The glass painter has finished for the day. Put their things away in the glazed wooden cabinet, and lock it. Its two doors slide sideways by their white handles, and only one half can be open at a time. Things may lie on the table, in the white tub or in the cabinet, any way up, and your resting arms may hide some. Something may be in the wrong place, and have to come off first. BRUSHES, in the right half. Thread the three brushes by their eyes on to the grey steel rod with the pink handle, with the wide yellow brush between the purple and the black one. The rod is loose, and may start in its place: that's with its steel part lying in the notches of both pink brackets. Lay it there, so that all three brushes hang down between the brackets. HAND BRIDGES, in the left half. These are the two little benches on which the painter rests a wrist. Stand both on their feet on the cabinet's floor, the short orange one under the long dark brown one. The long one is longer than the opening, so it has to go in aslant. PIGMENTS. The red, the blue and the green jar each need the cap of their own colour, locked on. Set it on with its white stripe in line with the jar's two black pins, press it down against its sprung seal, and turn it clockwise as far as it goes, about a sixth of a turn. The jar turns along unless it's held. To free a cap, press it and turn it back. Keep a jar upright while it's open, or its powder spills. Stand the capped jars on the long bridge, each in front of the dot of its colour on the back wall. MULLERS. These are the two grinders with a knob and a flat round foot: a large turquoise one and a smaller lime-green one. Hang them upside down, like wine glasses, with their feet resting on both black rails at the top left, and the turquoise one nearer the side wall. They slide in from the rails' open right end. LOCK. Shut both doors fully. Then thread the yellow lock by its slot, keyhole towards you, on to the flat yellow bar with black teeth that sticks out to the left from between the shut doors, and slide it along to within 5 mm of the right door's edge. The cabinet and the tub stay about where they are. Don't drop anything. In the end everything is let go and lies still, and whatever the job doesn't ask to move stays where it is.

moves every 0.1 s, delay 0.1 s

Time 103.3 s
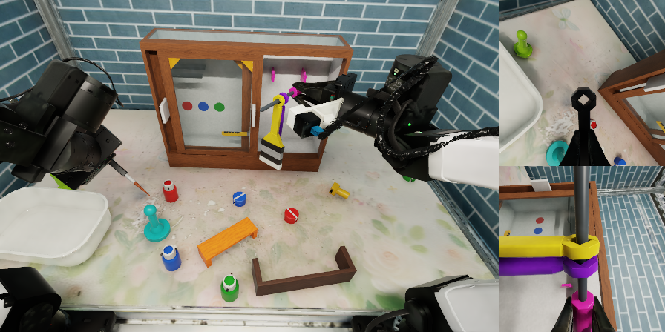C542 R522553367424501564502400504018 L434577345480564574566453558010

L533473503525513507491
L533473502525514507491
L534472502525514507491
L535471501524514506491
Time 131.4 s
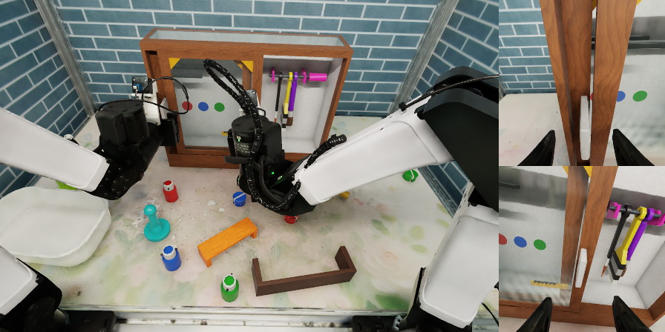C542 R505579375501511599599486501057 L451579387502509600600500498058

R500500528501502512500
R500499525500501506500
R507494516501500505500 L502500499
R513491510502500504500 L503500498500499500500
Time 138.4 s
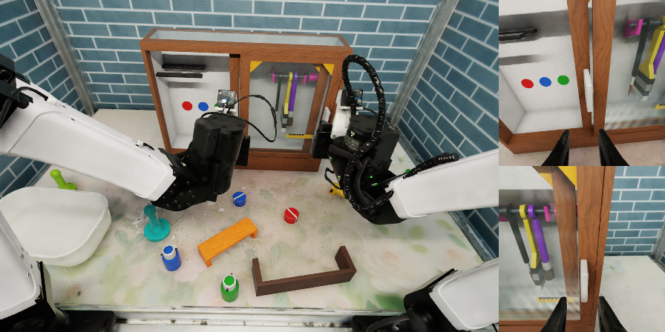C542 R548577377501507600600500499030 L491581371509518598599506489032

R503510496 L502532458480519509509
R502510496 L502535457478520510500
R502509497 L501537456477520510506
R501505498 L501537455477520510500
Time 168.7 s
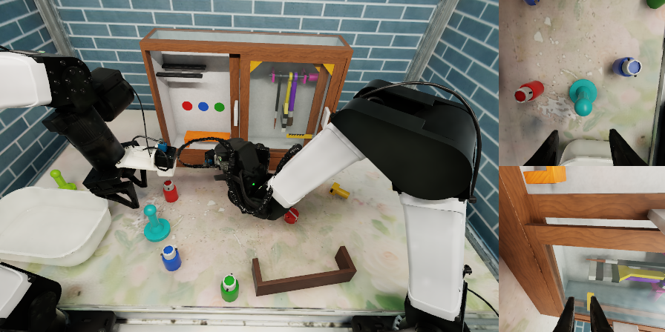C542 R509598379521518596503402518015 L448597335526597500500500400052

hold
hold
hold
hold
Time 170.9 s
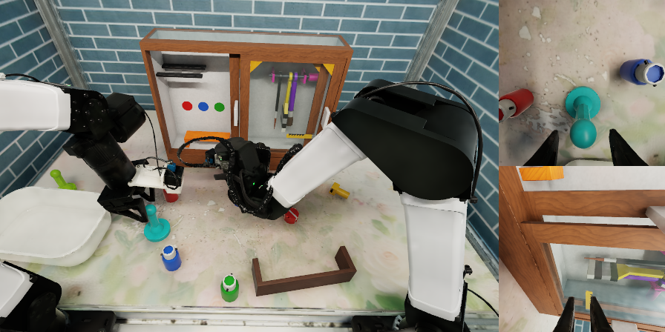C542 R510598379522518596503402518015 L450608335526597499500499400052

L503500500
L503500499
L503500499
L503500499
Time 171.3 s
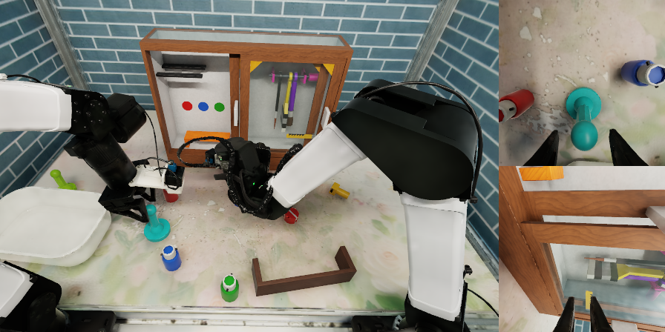C542 R510598379522518596503402518015 L450608335526597499500499400052

hold
hold
L500500500500500500460
L500500500500500500460
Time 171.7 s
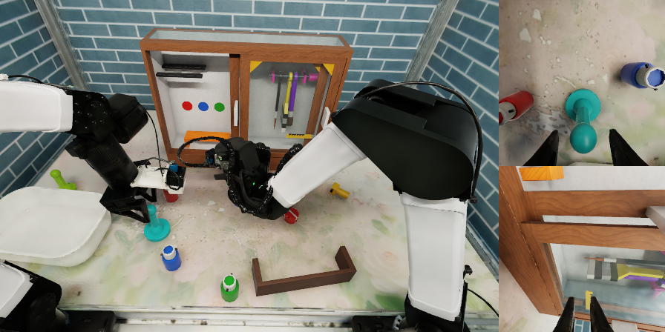C542 R510598379522518596503402518015 L451608335526597499500499400043

L500500500500500500467
L500500500499501500476
L500500500500501500476
L500500500500501500476
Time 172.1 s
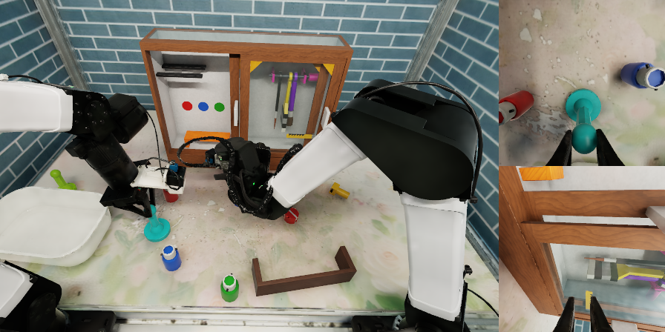C542 R510598379522518596503402518015 L451608335526597499500499400025

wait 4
R500500499499500502500 L500495500
R500499499499501504500 L500491501
R500497497498501508500 L496481498501500499490
R499494496498502511500 L492471497502500498490
R498488495498502517505 L485461496507499495490
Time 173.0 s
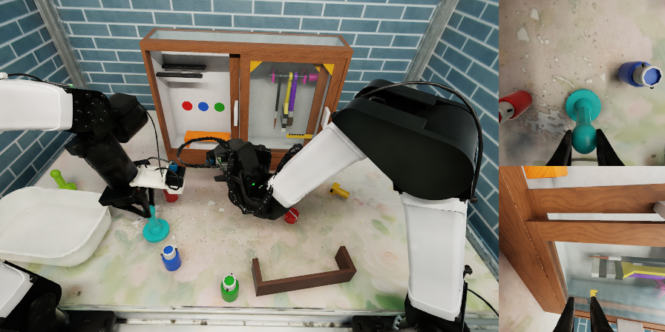C542 R511600379523520595507402519015 L450607334525597498499498400025

R496484494498503522505 L480454494510498492490
R493482494497503526505 L480455496514499489490
R492482493496504528500 L483459498516500486490
R492485491495504529500 L493467507519502483490
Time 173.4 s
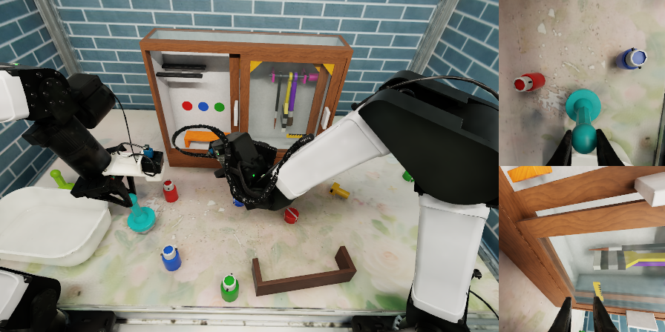C542 R512597377523526594526406520021 L443597333530595508503507400025

R493488489495504529500 L501472515522503481490
R493489488494503530500 L511477523524504480490
R492488488494503530500 L515479529525504480490
R491486488495503531505 L519476535528504480490
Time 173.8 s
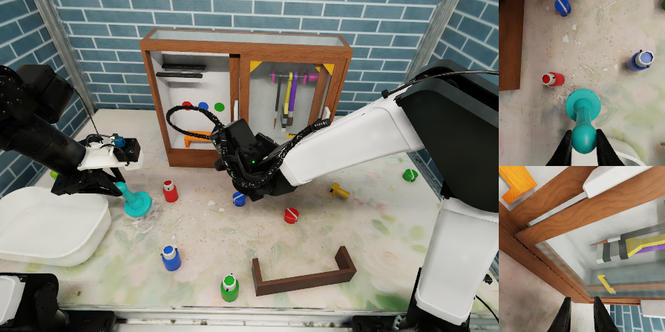C542 R512594375521536591551417521022 L440592336542588523507522403025

R490484489495504531505 L520473539530504480490
R490484489495504531505 L522470540532505480490
R490484489495503531500 L522467540533505480490
R490484488495503531500 L522464539534505480490
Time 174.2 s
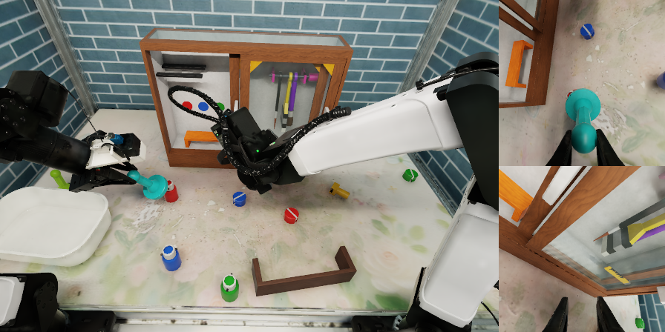C542 R511592372515544589574435520028 L445591344556574537509540409025

R490483488495503531500 L522461537535505481490
R490484488495504531500 L522457534536505482490
R491485489494504530500 L522454531536506483490
R490485489494504530505 L522451526537507484490
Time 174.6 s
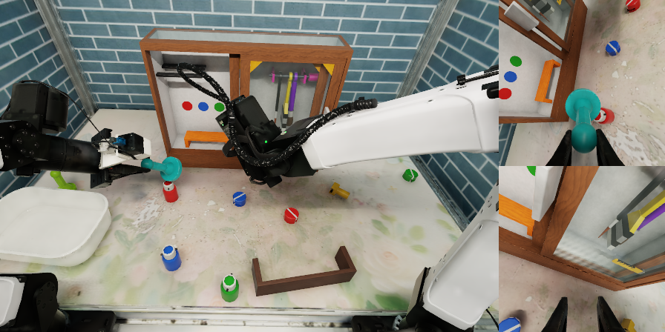C542 R510588369506550586590459517028 L450590352566556551514557419025

R490484489494504530505 L523450522537508485490
R489483488495503531505 L522451517536509486490
R489483488495503531500 L520452513536509488490
R490485488495504531500 L519452508536509489490
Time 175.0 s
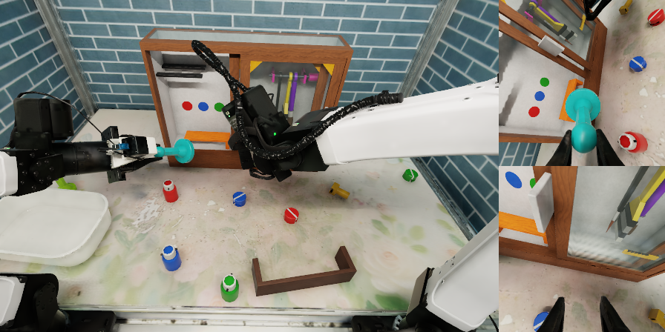C542 R508585366496554584598487513034 L455585358573535558518573434025

R491489488494504530500 L518451503537509490490
R490490488494504529500 L518451498537509491490
R489489488494503529500 L516451495538509492490
R487487488495503530505 L514452492536508493490
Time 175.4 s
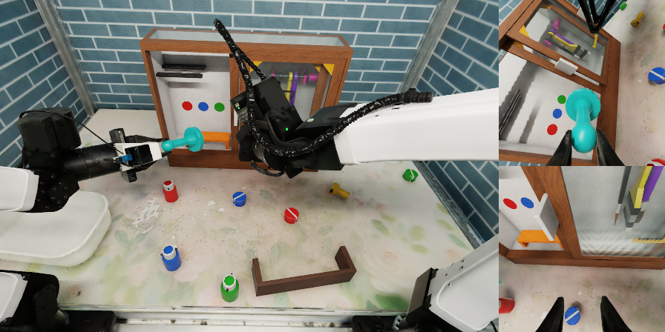C542 R507582364486555583599515507035 L460582359579516559520584450025

R485485488495503531505 L512454490534508494490
R482484489496503531505 L510457489530506495490
R480482490496503532500 L507461489526505496490
R478482489496503532500 L504467491520503497490
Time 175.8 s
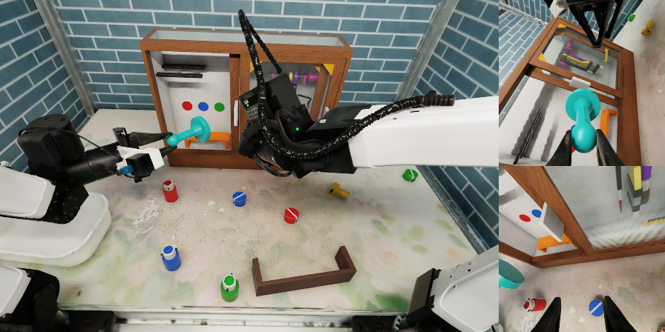C542 R505580361477554581591541499041 L464577357583501555521592467025

R476481488496503532500 L502472493515502497490
R473480487497503532500 L501477495512501497490
R472479488497503532500 L501480495510501497490
R470479488497503532505 L501482496508501498490
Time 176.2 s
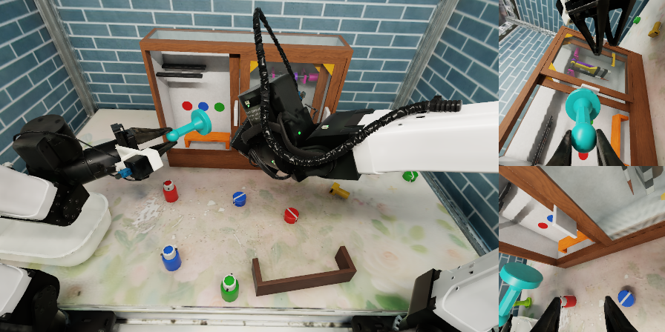C542 R500577358468549581577564491041 L464574356584496554522594474025

R469478489497503532505 L501482496508501498490
R467479490498503530505 L500483496507501498490
R465482491498503528500 L500484497507500498490
R463486492498503525500 L500487498505500499490
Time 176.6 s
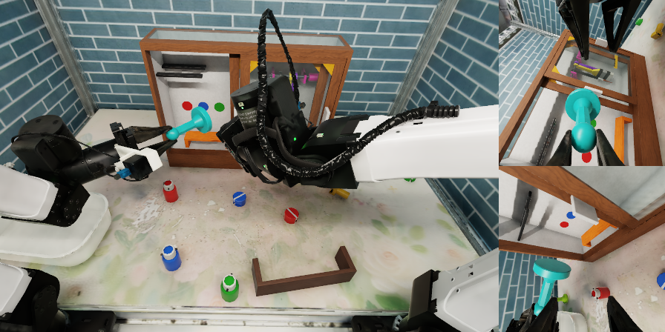C542 R492573355459541581555582486047 L464572356585493553523595477025

R463485495498504522500 L500492499503500499490
R472482498500503518500 L500497500
R473476500501503516500
R476476501502503514500 L500502501
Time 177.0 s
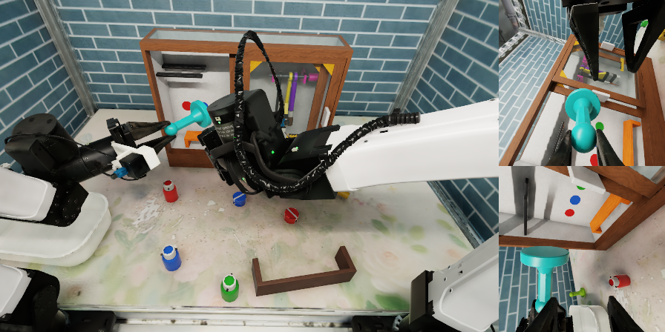C542 R483574353455538580540589480048 L465569355585490552523595481025

R474478500502502512500 L500502502
R479482499503501509500 L500502502
R482484499503501507500 L500502502
R484483500503501507500 L500502502
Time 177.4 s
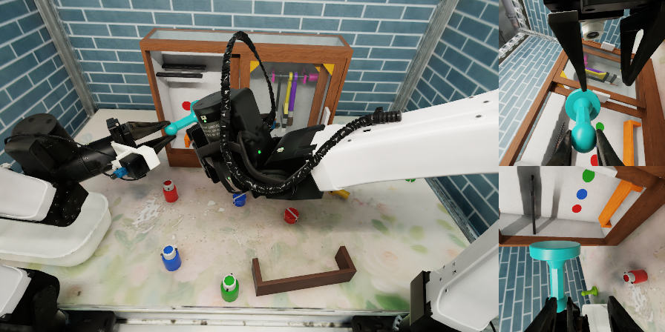C542 R478572353454535581532592479048 L465569355585489552524595481025

R482483500503500507500 L500502502
R483484500503500506500 L500502502
R485485499503500505500 L500502502
R485485499503500505500 L500501501
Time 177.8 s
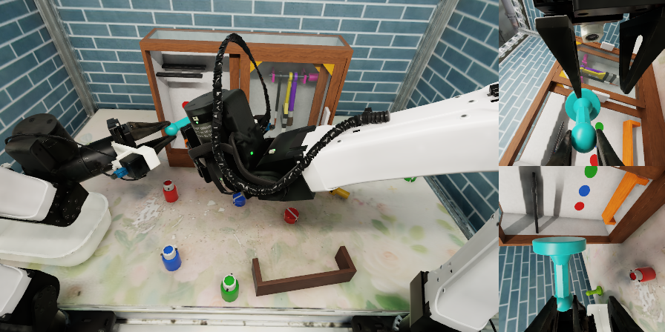C542 R475572353453533582528593478048 L465569355585490552523595480025

R484484499503500505500
R486485500503500504500
R489486500503499503500
R491486499503499503500
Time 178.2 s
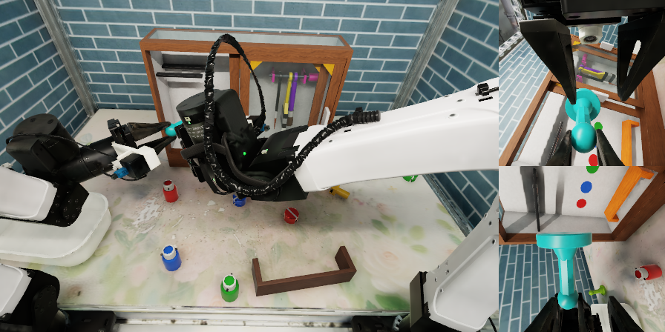C542 R473571353453532582526594478048 L465570355585490552523595480025

R492487499503499503500
R492487499503499503500
R492487499503499502500
R493489499502499502500
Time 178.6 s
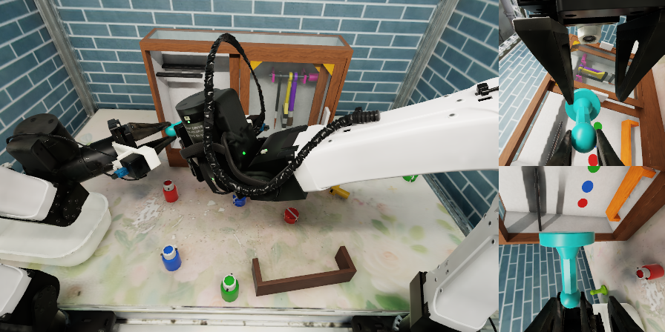C542 R472570353453531582525594479048 L465570355585490552523595480025

R495492500
R498498500
hold
hold
